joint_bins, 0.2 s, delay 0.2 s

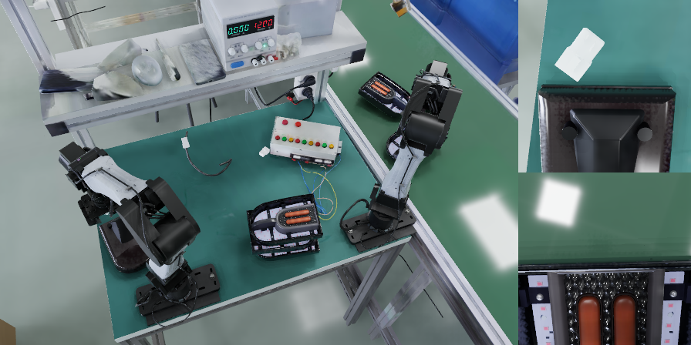R joints -45 88 55 -37 10 29, 214 -534 74, 11 -36 -93, -97 -26 -2, 78. L joints 27 73 52 -59 3 15, 214 381 103, 18 4 -98, 20 -98 0, 78. Camera -425 224 1031, 55 -20 -81, -34 -94 0

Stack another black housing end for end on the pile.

128 131 126 133 128 128 211 128 128 128 128 128 128 213
